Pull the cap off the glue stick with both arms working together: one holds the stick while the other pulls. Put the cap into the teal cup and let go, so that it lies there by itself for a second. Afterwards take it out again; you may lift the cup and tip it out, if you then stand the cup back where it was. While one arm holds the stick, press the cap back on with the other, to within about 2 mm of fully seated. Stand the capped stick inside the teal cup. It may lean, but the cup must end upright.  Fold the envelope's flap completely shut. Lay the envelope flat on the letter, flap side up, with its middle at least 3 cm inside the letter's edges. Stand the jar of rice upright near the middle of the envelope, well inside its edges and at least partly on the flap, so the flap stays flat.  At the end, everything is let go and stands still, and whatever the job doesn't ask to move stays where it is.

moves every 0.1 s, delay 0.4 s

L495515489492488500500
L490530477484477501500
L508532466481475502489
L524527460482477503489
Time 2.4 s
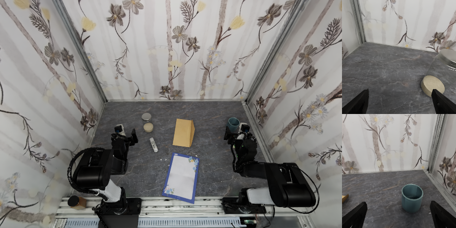C550 R595682378507509599600503492086 L434694379492520598599489511086

L538518459485481503487
L540514460486482504493
L535508466488482505491
L530504470490483505494
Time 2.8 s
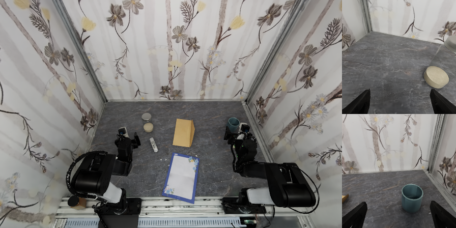C550 R595682378507509599600503492086 L439700374481531593597491523079

L525503473492484505492
L525505476493486505495
L530506487495490504493
L536505499498493502495
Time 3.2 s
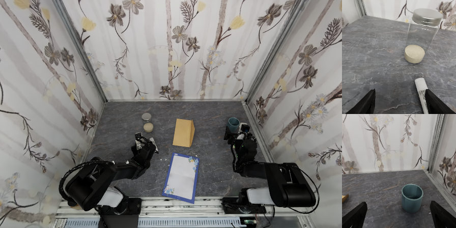C550 R595682378507509599600503492086 L461703364477543587596494528066

L514514504499493505500
L492522504498493508500
L480517500499494509500
L483507500500495508500
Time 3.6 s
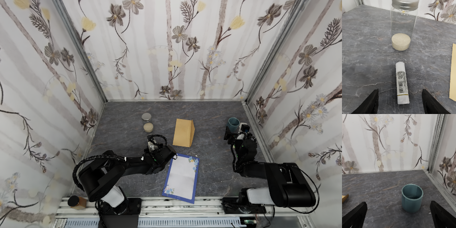C550 R595682378507509599600503492086 L477704360474550583594494533057

L487500500502496506500
L488499500502497506500
L488499500502497506500
L488499500501497506500
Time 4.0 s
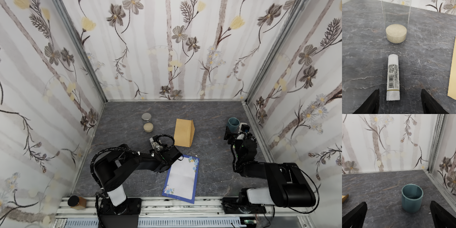C550 R595682378507509599600503492086 L480710361471552580593497536055

L487499499501497507500
L487499499501497507500
L488499499501497507500
L487499499501497507500
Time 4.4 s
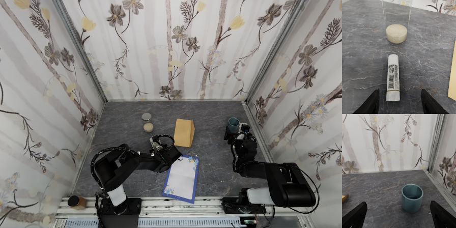C550 R595682378507509599600503492086 L480710361471552580593496536055

L487499499501497507500
L487499499501497507500
L487499499501497507500
L487499499501497507500
L488500498500497507500
L491501498500498506500
L494502498499499504500
L497501499
L497501499
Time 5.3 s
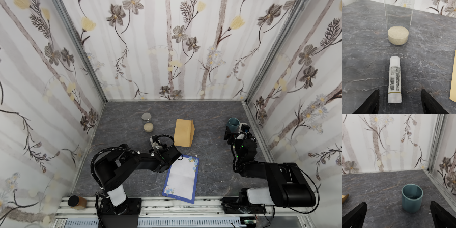C550 R595682378507509599600503492086 L479709361469551580593497538055

L498501499
L498501499
L498501499
L498501499
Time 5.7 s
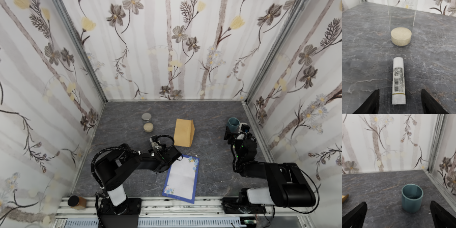C550 R595682378507509599600503492086 L478709361467550580592500539055

L498501499
L498501499
L500510510501501499500
L502519521503502497500
L498527523503501498500
L498528521501502498500
L501521516501502498500
L501517513500502497500
L505510508500503497500
L507506505499503496500
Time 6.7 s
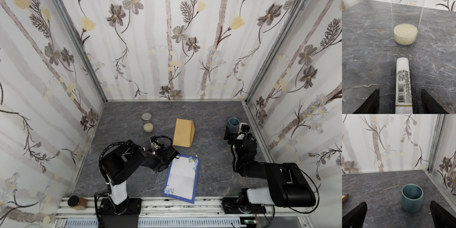C550 R595682378507509599600503492086 L474717365463549579591502541055

L509503503499503496484
L509502503499503496484
L509502502499503496492
L509502502499503496500
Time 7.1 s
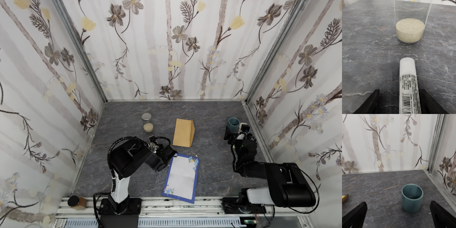C550 R595682378507509599600503492086 L471722368462548579591504542055

L509502502499503497500
L509502502499503497500
L508502502499503497460
L508502502499503497460
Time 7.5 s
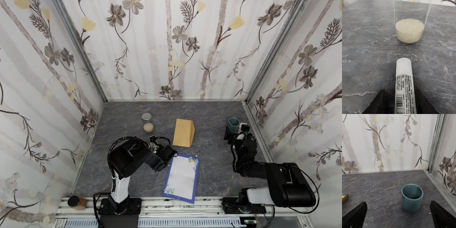C550 R595682378507509599600503492086 L471722368462548579591503542040

L508503502499503497477
L508503502499503497477
L508503502499503496477
L508502502499503496490
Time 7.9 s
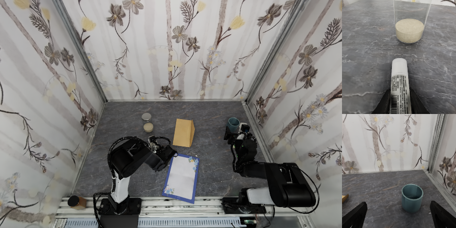C550 R595682378507509599600503492086 L471722368462548579591503542024

L508503502499503497490
L512497497491508499490
L517492491483512501490
L530482492477523496490
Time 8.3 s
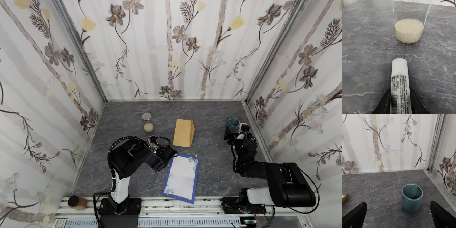C550 R595682378507509599600503492086 L472722368462548579591503542024

L543474495475532489490
L547469498477540483490
L547469499479546480490
L548470498484552479490
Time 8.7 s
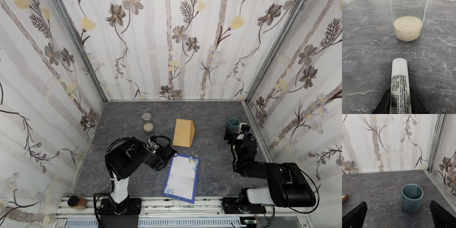C550 R595682378507509599600503492086 L472721367465553577593508537024

L551468497490556477490
R483515496491488496500 L554464495498559476490
R466530493482476493500 L555459495505561474490
R449526487481464490500 L554453496514561473490
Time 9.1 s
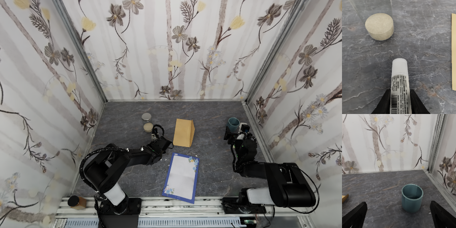C550 R595682378507509599600503492086 L479712367495571570600499507024

R440517484483457489500 L551448497521561471490
R434500484488451490491 L549446497528560470490
R431489485492447491491 L545448496532559470490
R429486483494444494491 L542449496536556470490
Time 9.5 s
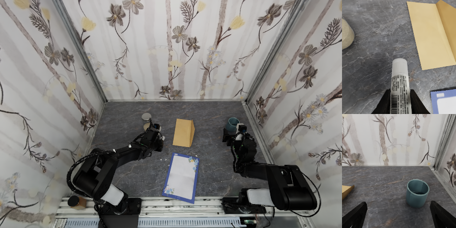C550 R590687377496518598600499504086 L485708367537575555592480466024

R428488480494442497500 L538445497539553469490
R427490478495441501493 L534448501539546471490
R427490476495440505495 L529454502537540473490
R425487479498443510492 L524459498532533477490
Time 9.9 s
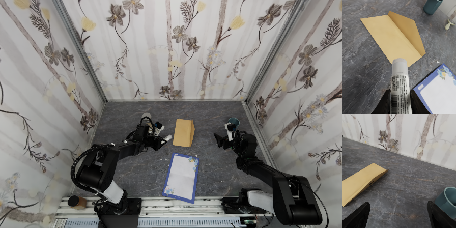C550 R572685374456529585587492548077 L492704368573557538561469427024

R427482484499446514495 L519461495528528480490
R433487494500457514494 L515464494524523484490
R439491504501467513500 L512469496521520486490
R447500498499479509500 L509474496516516489490
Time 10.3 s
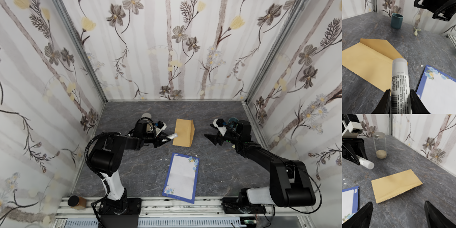C550 R551682373419532549550494586068 L500700371593533519527479406024

R452506491499486506500 L507477495512513491490
R460505489498492504500 L505477494511511492490
R466506493498496503500 L505477494510510493490
R472511496496498502500 L505479495509510493490
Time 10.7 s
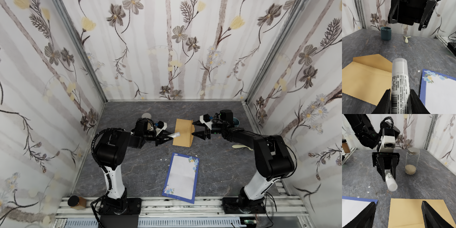C550 R530681374403522512511497599061 L503697371597521510512491401024

R475515496495498500500 L504480495509509494490
R483512496495499499500 L504480495509509494490
R491507498496500499500 L504480495508509494490
R497502501 L504480495508509494490
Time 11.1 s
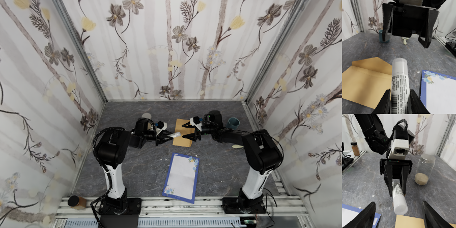C550 R517683371402518502501496600061 L504696371598519508509493401024

R498502501 L504480495508509494490
R498502501 L504480495508509494490
R498503500 L504480495508509494490
R498503500497500499500 L504480495508509494490
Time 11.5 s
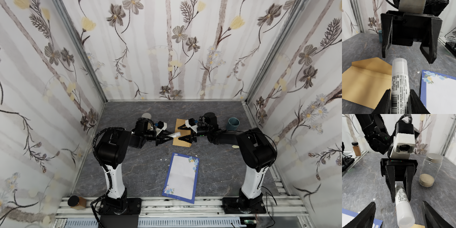C550 R512686370402518499499498600061 L504696371598519508509494401024

R498503500 L504482495507508495490
R498503500 L503487494505507496490
R498503500 L502492494503505497490
R498503500 L501495495502504498490
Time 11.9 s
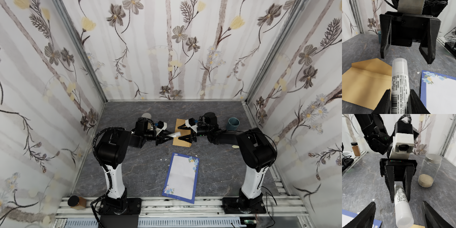C550 R512685370402518500500498600061 L504695371598518507508495400024

R499503500 L501495496501503498490
R498503500 L501496496500503498490
R499502500 L501497496
L501497496
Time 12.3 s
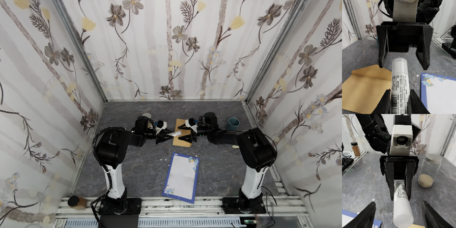C550 R512685370402518500500498600061 L505692371599515504504500400024

L501498496
L500499496
L500499496
L500499496
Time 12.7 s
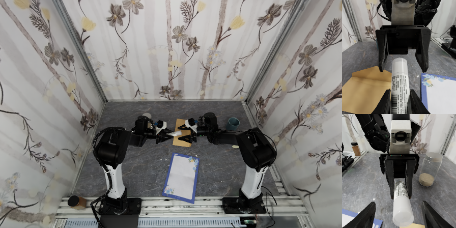C550 R512686370402518500500499600061 L505691371599514503503502400024

L500499496
L500499496
L500500497
L500500498
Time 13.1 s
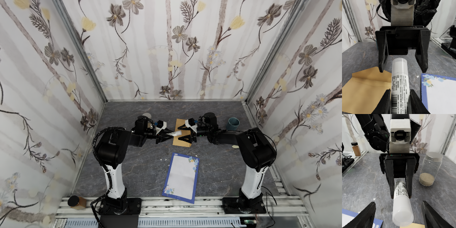C550 R512686370402519500500500600061 L505691371599514503503502400024

hold
hold
hold
R500500501500500502484
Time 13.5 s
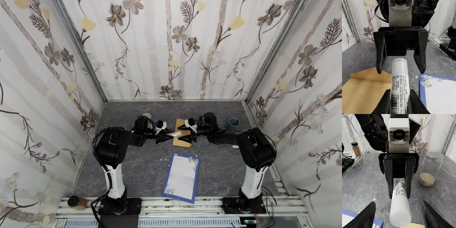C550 R512686370402519499500501600061 L505691370599513501501501400024

R500501501500500503484
R500500501501500503460
R500498499501500503460
R501497498502499502470
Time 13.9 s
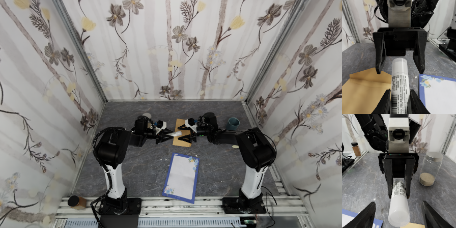C550 R512686370402519500500501600058 L505691370599513501501501400024

R502498498502500501477
R502498498503500501477
R502498498503500501477
R502498498
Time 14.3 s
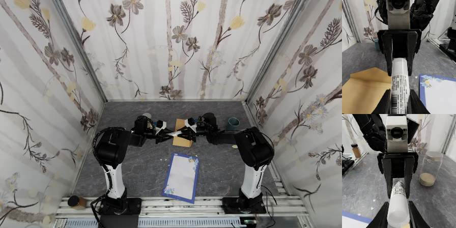C550 R511687370402517499500503600024 L504691371599513501501501400024

R502498498
R510497495501498501490
R518497492500497500490
R524494492500497500490
R529491491499496500490
R534490490497496501490 L498499502
R539489489495496501490 L495500503
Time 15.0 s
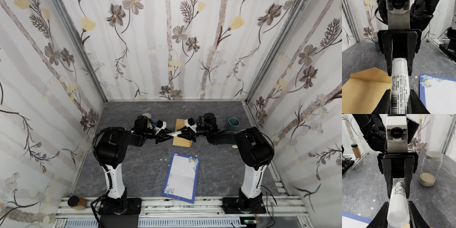C550 R511687370402517499500502600024 L505691370599513501501501400024

R546488487493496501490 L492501504502498500490
R553486486491497502490 L488502505502497500490
R554492491488501497490 L489500505503498500490
R543498494488503493490 L496499500503499500490
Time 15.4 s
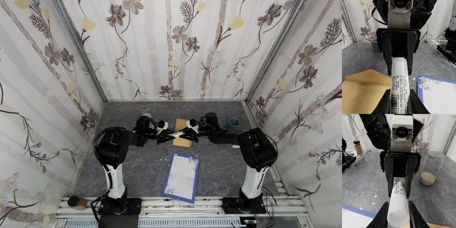C550 R515687369402519498497498600024 L507691369599513499499499400024

R549500503489510484490 L499499498
R560503510489516476490
R576507517488522467490
R582509519486523462490
